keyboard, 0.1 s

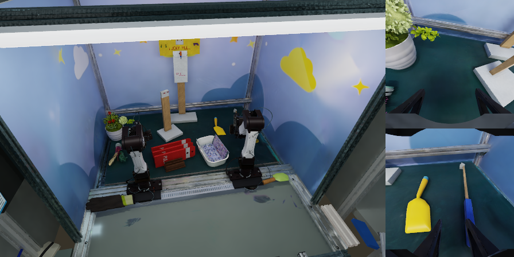R 309 982 1246, -2 48 88, 100 0 2, 45. L -354 957 1130, -18 46 87, 96 -11 26, 93. Camera 1051, 0 62 78, 100 0 0

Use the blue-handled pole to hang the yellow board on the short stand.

R> d6 w2 e1 x1
